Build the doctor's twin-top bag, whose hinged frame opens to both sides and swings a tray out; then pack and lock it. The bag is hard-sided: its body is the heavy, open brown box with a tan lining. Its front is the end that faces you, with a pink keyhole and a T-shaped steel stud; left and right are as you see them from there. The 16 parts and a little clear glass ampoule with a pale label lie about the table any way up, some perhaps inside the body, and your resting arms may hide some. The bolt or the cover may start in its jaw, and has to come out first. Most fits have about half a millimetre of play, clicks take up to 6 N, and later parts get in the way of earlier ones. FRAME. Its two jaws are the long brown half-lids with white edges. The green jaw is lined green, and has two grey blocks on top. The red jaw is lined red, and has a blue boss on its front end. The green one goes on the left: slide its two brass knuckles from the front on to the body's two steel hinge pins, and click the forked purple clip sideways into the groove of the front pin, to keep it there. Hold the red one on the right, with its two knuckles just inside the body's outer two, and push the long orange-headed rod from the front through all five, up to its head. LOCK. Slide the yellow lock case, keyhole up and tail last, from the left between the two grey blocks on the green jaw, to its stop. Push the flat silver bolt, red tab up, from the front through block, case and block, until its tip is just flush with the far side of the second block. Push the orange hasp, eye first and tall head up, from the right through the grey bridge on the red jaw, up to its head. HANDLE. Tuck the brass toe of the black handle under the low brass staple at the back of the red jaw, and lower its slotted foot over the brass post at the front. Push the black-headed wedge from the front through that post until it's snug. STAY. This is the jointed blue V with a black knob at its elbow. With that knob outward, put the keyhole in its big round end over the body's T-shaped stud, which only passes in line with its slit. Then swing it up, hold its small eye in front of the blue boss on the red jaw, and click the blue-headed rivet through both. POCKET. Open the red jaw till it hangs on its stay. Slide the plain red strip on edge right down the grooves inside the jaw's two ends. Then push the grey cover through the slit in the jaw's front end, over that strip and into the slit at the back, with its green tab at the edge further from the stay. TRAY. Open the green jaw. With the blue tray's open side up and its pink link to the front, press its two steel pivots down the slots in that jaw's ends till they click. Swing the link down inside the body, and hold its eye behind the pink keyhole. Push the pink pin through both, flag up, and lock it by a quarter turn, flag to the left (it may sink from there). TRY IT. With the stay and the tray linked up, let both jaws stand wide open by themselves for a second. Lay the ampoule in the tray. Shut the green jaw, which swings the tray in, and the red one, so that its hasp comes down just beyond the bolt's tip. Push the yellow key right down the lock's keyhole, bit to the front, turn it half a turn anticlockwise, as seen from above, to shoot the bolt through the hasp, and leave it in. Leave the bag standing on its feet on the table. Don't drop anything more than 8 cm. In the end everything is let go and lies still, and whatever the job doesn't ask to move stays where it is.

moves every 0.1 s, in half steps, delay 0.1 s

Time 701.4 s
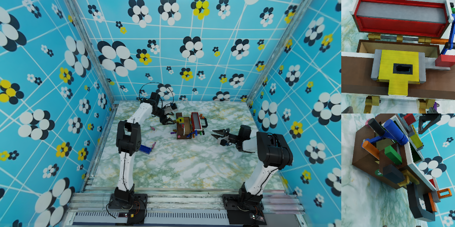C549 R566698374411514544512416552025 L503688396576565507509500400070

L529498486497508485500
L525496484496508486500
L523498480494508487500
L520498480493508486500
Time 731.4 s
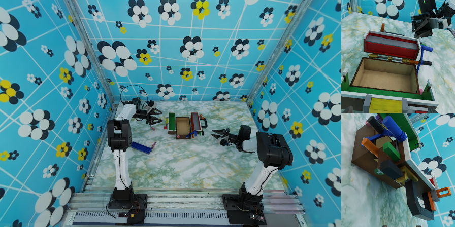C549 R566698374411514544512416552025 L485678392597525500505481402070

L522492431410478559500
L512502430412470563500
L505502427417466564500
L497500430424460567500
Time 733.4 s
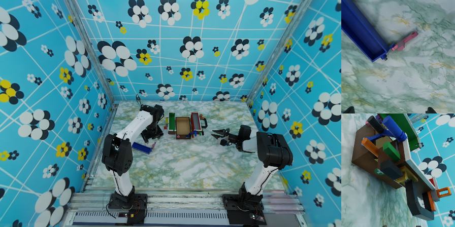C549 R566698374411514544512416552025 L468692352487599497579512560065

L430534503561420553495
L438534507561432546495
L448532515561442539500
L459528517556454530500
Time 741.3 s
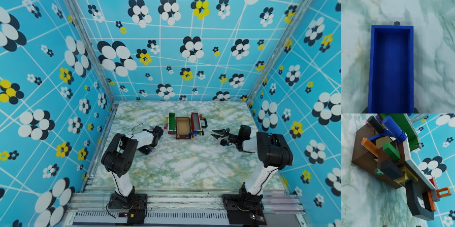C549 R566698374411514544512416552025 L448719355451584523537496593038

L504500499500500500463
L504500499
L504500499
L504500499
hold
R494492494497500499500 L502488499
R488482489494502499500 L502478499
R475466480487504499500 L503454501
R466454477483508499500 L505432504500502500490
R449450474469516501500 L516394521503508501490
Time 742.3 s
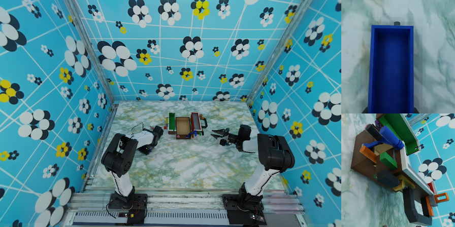C549 R564694372411515544512416554025 L448717355450584521537499593038

R436452472459524503500 L525364531503516501490
R428460473453532505500 L540344543499526503490
R430466481448538505500 L547340546494534506490
R438480490448544508500 L551346545489542512490
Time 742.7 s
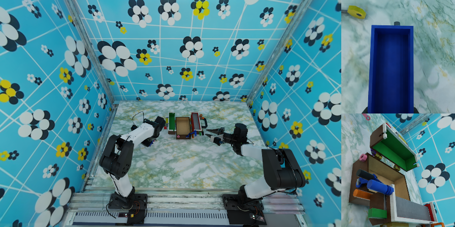C549 R549683365414521546516425564025 L455696365454584529545494589038

R443490494447548511500 L553356544484546515490
R447500496451552513500 L559376543480550520490
R450502500452554515500 L565384544479554523490
R454504504459556517500 L577390545488562522490
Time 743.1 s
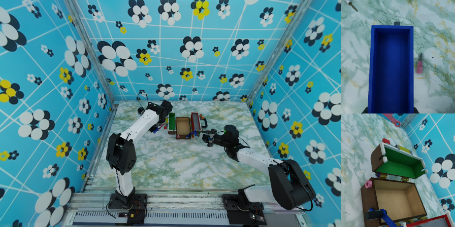C549 R535680361420529553530442576025 L467674377457583537564498577038

R457504507464556521500 L587396548497566521490
R462504511469556525500 L604424549502576525490
R464504514474556529500 L619448554506582527490
R466510518479556533500 L624504548496586538490
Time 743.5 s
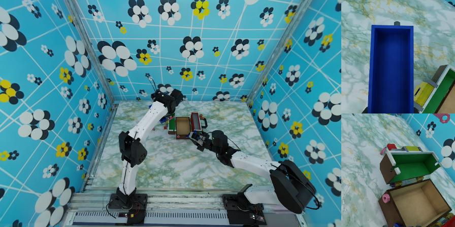C549 R526682357428534561546458578025 L481662384465579550584503555038

R465514520481556536500 L629540547489586545490
R469516523486554540500 L603562537487570542490
R474518522488554544500 L580564531485554536490
R477520523492550546500 L545546521490536525490
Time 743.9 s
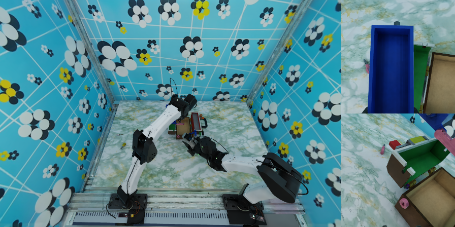C549 R516691356438535570567476570025 L500674389468578554595530512038

R479520523495548547500 L528528517497524517490
R487518528500542543500 L513512513499514510490
R493512529503536541500 L510510512502508506490
R495498529505528537500 L511512510502506503490
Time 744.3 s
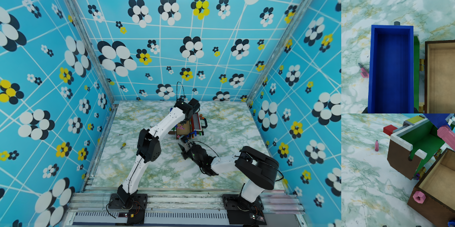C549 R512700357446534577579488560025 L502680390466578552593538503038

R494490528508522533500 L511510510501504502490
R495476522509516525500 L510500508
R495470518510512519500 L510494508505502497490
R495466515510508515500 L510486508507502496490
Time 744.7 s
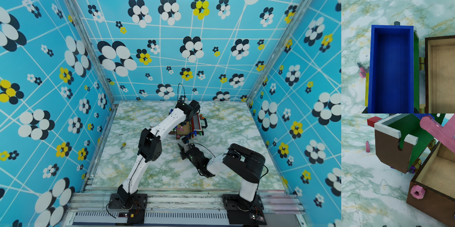C549 R512704359450530581584496553025 L502683390465579551591541501038

R494470513509508513500 L510484508507502496490
R495476511508506512500 L510484508507502496490
R495478511507506510500 L510484508507502496490
R497480509505506508500 L510484508507502496490
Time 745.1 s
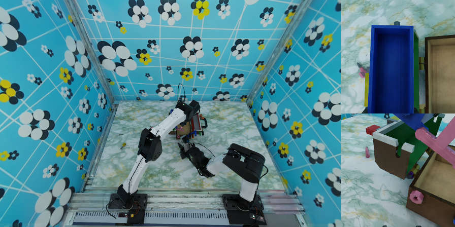C549 R512702359450528582585498552025 L502683391465579551591541501038

R497482509507506507500 L510484508507502496490
R497482509507506507500 L510484508507502496490
R497482509507506507500 L509484506507502496490
R497482509507504507500 L508486504505500497490
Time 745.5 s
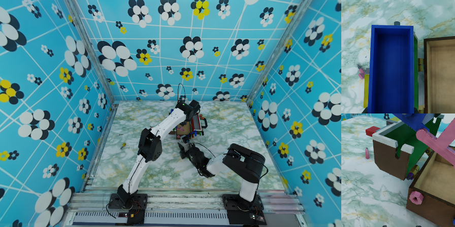C549 R512702359450527582585498552025 L502683391465578552592540500038

R497482509507504507500 L507486503
R497482509507504507500 L504488502
R497484509506504506500 L502494499
R497484509506504506500
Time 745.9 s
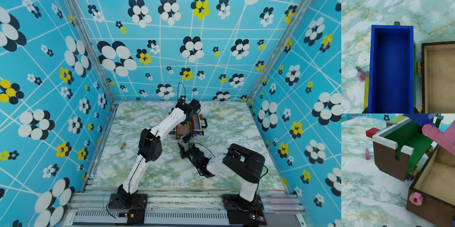C549 R512702359450527582585499552025 L503681392466578553592539501038

R498486508506504506500
R498486508505504504500
R500488507505504504500
R500490507505504504500
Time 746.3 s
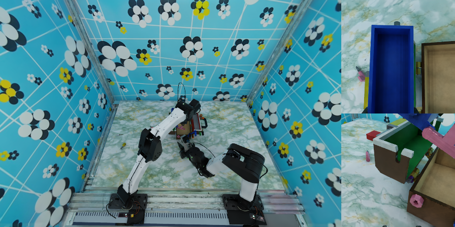C549 R512701360450526583585499552025 L503681392466578553592539501038

R500490507505504504500
R499490506505504504500
R500490507504504502500
R500490507504504502500
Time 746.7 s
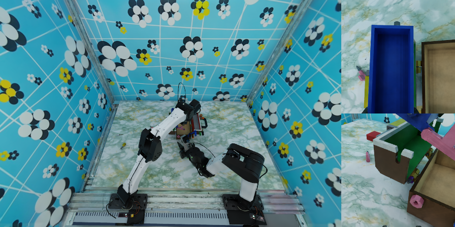C549 R512701360450525583585499552025 L503681391466578553592539501038

R499490506502504503500
R499490506502504503500
R499490506504504502500
R499490506504504502500 L500508500
R499490506504504502500 L500514500
R499490506504504502500 L500522500
R499490506 L502526499497500499490
R499492506 L498520501
R499494503 L498514504501498497490
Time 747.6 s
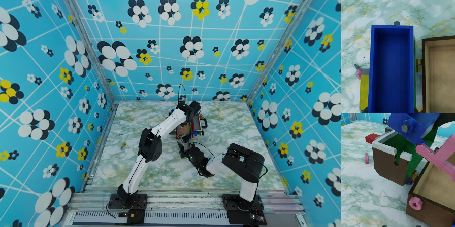C549 R512700360451524584586499551025 L503685391465578552591540501038

L495516503
L495512503
L497516502
L497512502
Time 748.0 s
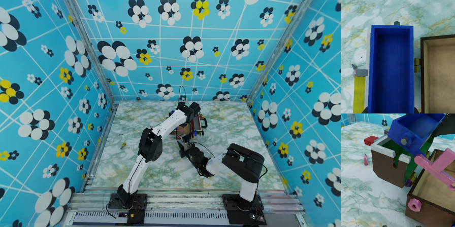C549 R512700360451524584586499550025 L503688391465578551591541500038

L498502504
L498496504504498495490
L497494502
L496494501
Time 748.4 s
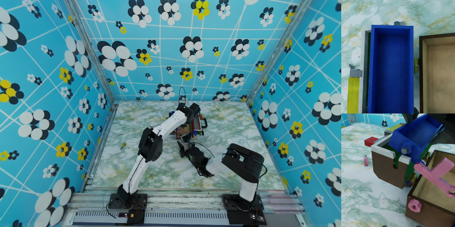C549 R512700360451523584586499550025 L503689391465578551591541501038

L496494501
L496490501
L496490501
L493490500
L493490500
L494490499
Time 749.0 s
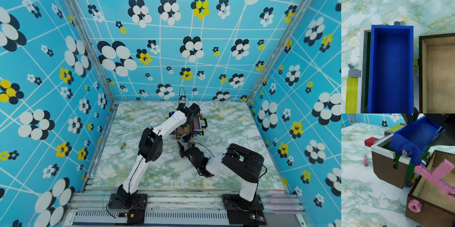C549 R512700360451523584586499550025 L503690391465578551591541501038

L496490501
L496488501
L494488502
L496488501
L496488501
L496488501
L494488502
L494488502
L496488501
L497488499
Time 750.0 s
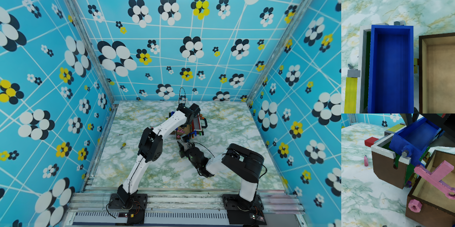C549 R512700360451523584586499550025 L503690391465578552591541501038

L497490499
L497490499
L497488499
L497490499
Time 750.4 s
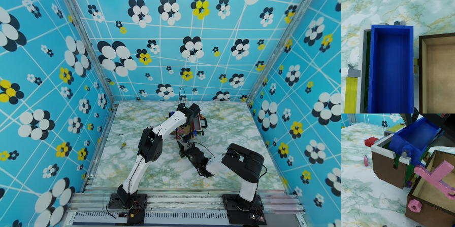C549 R512700360451523584586499550025 L503690391465578552591540501038

L497488499
L497490499
L497490499
L497490499
L497490499
L497490499
L497490499
L498490501
L498492501
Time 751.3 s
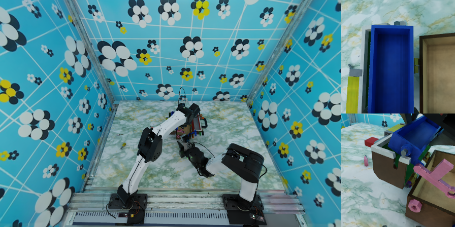C549 R512700360451523584586499550025 L503689391465578552592540501038

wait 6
L498498504
L498500508
L499500510
L502500511
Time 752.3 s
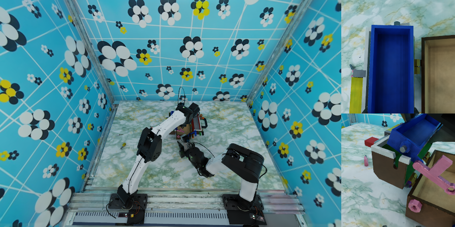C549 R512700360451523584586499550025 L502689392465578552592540502038

L500504507
L497508502
L492510503
L489510502
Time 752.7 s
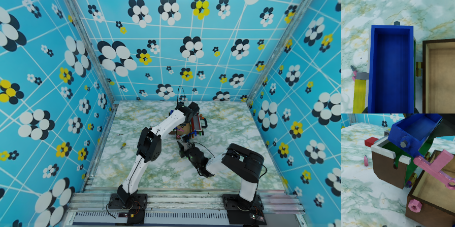C549 R512700360451523584586499550025 L502688392465578552592539503038

L492508503
L499504503
L504504502
L504506502
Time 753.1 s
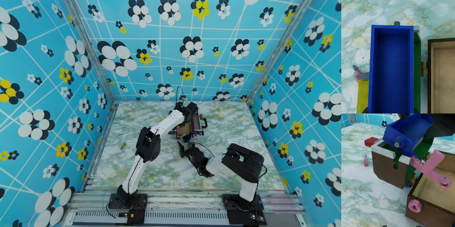C549 R512700360451523584586499550025 L500688392465578552592540503038

L504506502
L504506502
L504506502
L504506502
L504506502
L504504502
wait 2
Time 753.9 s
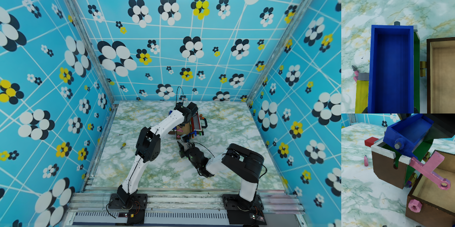C549 R512700360451523584586499550025 L500689392465578552592540502038

hold
L503506501
L506510498500502500490
L506508498
L506504498
L504500499
L504500499
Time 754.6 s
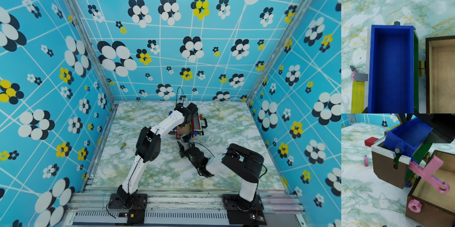C549 R512700360451523584586499550025 L500690392465578552592540501038

L504498499
L506500498
L506500498
L506500498
L504500499
L504498499
L504500499
L504500499
L504500499
L504500499
L504500499
L504498499
L504498499
L504500499
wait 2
L503502501
L503504501
L503508501
L501510502
L501510502
L500508500
L498508501
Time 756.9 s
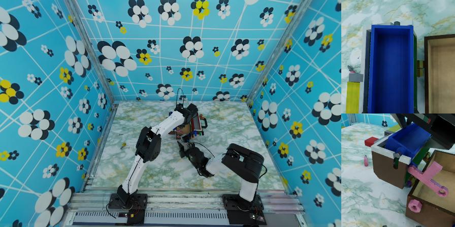C549 R512700360451523584586499550025 L501692392466578552592540501038

L497512502
L497510502
L497514502
L497514502
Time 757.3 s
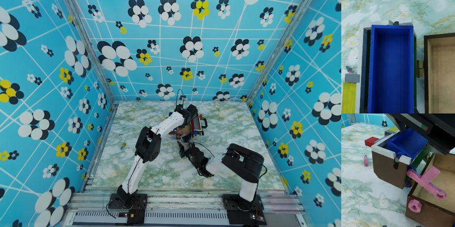C549 R512700360451523584586499550025 L500693392466578552592540501038

L497512502
L498508501
L498508501
L498508501
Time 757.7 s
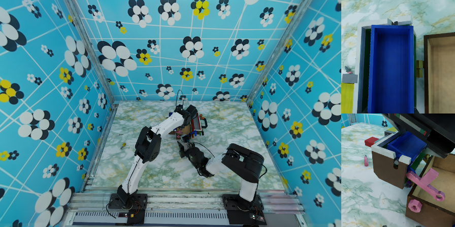C549 R512700360451523584586499550025 L500694392466578553592540501038

L498508501
L498508501
L498508501
L498506501
L498506501
L498506501
L498506501
L498506501
L498506501
L498506501
L498506501
L498506501
L498506501
L498506501
L498506501
L498506501
L498506501
L498506501
L500500500
hold
hold
hold
hold
hold
L500500500
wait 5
L498512494496500501490
L498524487491502504490
L495540482486502504490
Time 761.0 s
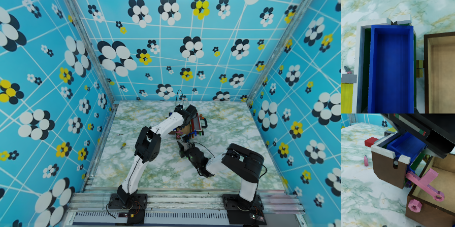C549 R512700360451523584586499550025 L500694392466578552592539501038

L493550478484502505490
L495552477483502507490
L495548477486502507490
L495546477486502507490
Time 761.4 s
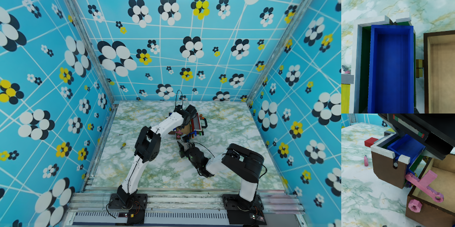C549 R512700360451523584586499550025 L500695392467579551592538501038

L496534483490502507490
L498522489493502504490
L502512492498502504490
L506502494502502503490
L506504494
L504504495
L504504495
L506504494
L504504495
L506504494
L504504495
L504504495
L506504494
L506504494
L504504495
L504504495
L504504495
L506504494
L506504494
L504504495
L504504495
L504502495
L504502495
L504504495
L504504495
L504504495
L504504495
L504504495
L504502495
L504502495
L504500495
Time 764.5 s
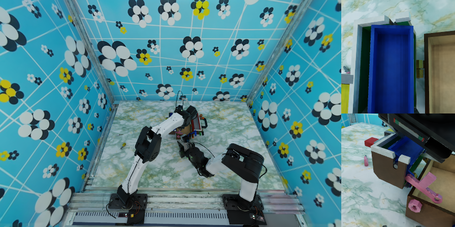C549 R512700360451523584586499550025 L500695392466578553592540501038

L504500495
L502500496
L502500499500500500490
L502500499500500500514
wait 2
L497500495498500501491
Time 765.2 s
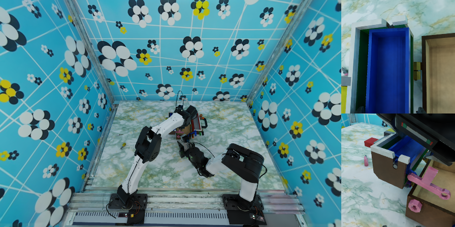C549 R512700360451523584586499550025 L501695393467578554592539501050

L496500493498500504491
L496500493497500502495
L497500495
L497500495
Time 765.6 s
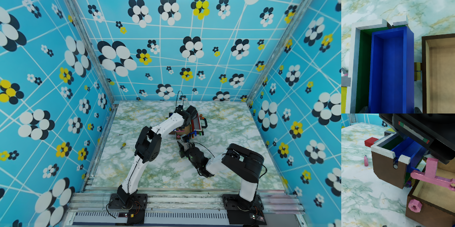C549 R512700360451523584586499550025 L501696393466578553592539501043

L497500495
L497498495
L497500495
L497500495
L497500495
L497500495
L497500495
L497500495
L497500495
L497500495
L497500495
L498498497
L499498496
L499498496
L498498497
L499498496
L499498496
L498498497
L498498497
L498498497
L498498497
L499498496
L499498496
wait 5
L503490493
L506482487
L512466475
L517450467
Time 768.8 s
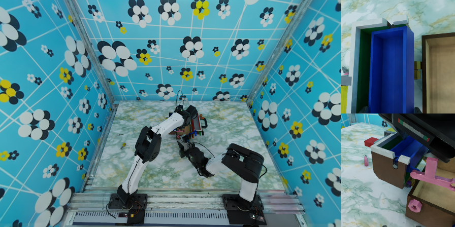C549 R512700360451523584586499550025 L501695393467578553592538501043

L506414470501496497500
L496390472498492494500
R498488504497502499500 L453392502501474473500
R497478507494506499500 L416410524503458453500
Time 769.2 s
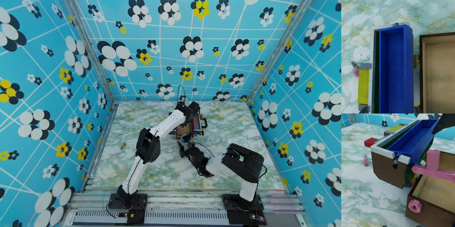C549 R512700360451524584586499550025 L503681389469579553594535502042

R494462513492512498500 L375468536488444446500
R493442519490518499500 L365486538484436439500
R495434525486530497500 L382512535482436436500
R500440526480540492500 L399544525478436438500
